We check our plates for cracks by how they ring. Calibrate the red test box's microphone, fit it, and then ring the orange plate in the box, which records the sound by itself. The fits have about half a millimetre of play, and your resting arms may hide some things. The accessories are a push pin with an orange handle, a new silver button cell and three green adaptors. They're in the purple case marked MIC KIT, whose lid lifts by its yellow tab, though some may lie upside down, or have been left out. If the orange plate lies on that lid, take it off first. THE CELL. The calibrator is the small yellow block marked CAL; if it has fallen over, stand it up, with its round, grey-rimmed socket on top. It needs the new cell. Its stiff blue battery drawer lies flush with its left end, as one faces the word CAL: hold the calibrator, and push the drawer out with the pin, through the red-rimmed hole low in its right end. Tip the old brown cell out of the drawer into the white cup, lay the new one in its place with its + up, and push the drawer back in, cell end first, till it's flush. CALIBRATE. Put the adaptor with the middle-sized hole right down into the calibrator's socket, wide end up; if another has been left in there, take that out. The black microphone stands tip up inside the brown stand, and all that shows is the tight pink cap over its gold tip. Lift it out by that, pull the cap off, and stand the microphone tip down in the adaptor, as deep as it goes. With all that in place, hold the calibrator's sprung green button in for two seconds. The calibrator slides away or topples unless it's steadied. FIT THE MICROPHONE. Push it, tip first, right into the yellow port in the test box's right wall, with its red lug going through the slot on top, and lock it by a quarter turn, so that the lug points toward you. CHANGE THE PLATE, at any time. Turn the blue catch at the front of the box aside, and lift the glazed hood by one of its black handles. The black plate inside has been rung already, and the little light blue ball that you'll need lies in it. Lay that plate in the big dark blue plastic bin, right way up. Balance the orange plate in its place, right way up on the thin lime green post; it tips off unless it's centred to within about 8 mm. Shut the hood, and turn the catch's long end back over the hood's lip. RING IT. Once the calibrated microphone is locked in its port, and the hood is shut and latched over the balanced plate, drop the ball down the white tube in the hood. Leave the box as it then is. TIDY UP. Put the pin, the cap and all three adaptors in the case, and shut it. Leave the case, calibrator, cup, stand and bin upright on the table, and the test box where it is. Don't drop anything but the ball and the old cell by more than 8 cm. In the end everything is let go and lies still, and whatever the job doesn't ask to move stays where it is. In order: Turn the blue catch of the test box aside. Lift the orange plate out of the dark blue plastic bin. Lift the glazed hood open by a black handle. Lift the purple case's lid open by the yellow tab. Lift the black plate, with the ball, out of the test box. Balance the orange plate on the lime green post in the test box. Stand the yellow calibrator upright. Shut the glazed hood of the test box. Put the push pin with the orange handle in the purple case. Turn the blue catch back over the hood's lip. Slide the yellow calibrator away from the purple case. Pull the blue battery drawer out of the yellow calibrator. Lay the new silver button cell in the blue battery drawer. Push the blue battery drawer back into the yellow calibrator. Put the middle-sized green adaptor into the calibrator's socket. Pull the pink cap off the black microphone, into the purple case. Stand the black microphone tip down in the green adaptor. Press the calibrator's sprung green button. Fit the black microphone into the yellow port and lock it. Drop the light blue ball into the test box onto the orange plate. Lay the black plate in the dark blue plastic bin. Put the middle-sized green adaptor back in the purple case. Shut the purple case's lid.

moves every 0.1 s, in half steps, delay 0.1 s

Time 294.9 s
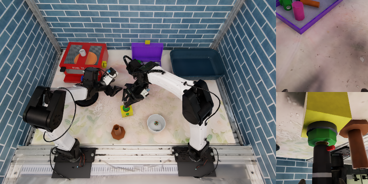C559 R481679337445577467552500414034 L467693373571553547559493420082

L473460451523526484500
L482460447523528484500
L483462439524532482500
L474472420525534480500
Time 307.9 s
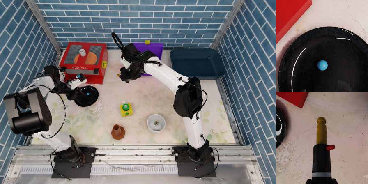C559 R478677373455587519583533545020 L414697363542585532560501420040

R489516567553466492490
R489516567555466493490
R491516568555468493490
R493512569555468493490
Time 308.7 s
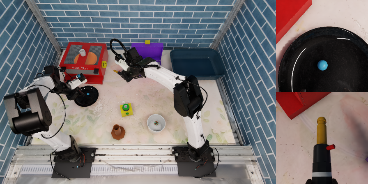C559 R477683386451578538560499580020 L414697363542585532560501420040

R488512566554468495490
R488516566554466495490
R487516563553466496490
R485514562553466496490
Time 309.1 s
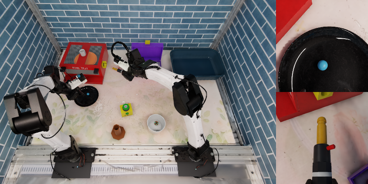C559 R477684392447572545547481586020 L414697363542585532560501420040

R485510559553464496490
R483508558553464496490
R483508556552464498490
R484510554552464498490
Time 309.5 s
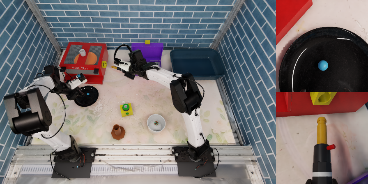C559 R476687400440563550529459586020 L414697363542585532560501420040

R485510552552464498490
R485506552554464498490
R483498551552466498490
R482492541542472501490
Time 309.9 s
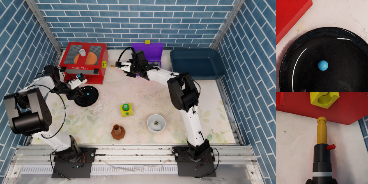C559 R475691406434555551512441580020 L414697363542585532560501420040

R475484531533480505490
R470478523526486505490
R468478520520490506490
R469486518516494505490
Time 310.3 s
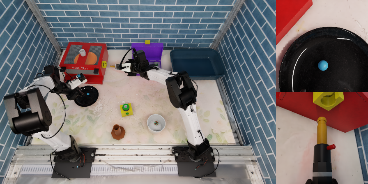C559 R474691409431552550505434575020 L414697363542585532560501420040

R471494515513496506490
R469500511511496505490
R469500511511496505490
R476496511510496507490
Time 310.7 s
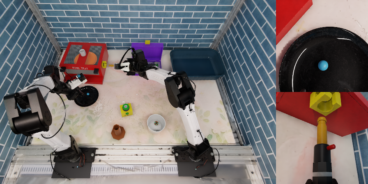C559 R471691410430550550503432573020 L414697363542585532560501420040

R482494512510498507490
R486492510508500506490
R488492511508500506490
R488492511508500506490
R488492511508500506490
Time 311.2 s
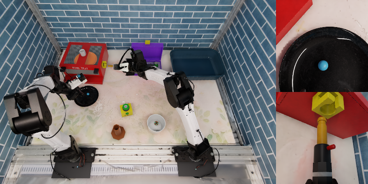C559 R470691410429550550503431572020 L414697363542585532560501420040

R488492511507500507490
R491494506504500505490
R493494503
R497494501
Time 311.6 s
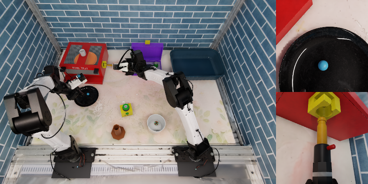C559 R469691411428547551504429570020 L414697363542585532560501420040

hold
hold
hold
hold
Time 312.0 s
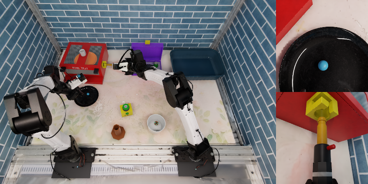C559 R469690411428546552504429570020 L414697363542585532560501420040

R487504498
R473506497
R466506497497498501490
R464514496
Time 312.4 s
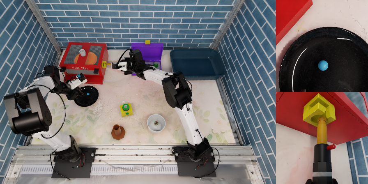C559 R465689411427545551505428570020 L414697363542585532560501420040

R481514500
R489514502495502497490
R490510501
R486510500
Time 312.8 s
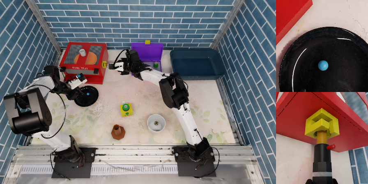C559 R461689412426545550505429570020 L414697363542585532560501420040

R488510500
R491510499
R493510500
R492508502498502499490
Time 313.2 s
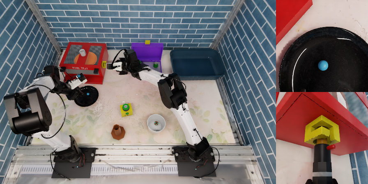C559 R459689412426545550505429570020 L414697363542585532560501420040

R491504503
R495504504
R498504503
R502504501
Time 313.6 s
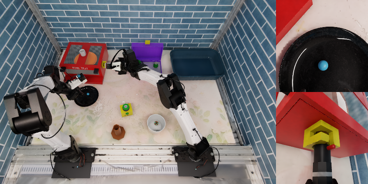C559 R457689412425544550505429570020 L414697363542585532560501420040

R502504501
R503504502
R502504501
R502504501
R502504501
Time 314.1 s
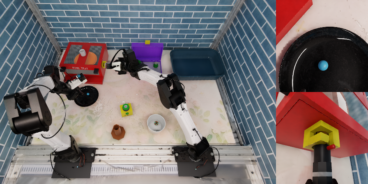C559 R457689412426545550505429571020 L414697363542585532560501420040

R502504501
R503504502
R503504502
R502504501
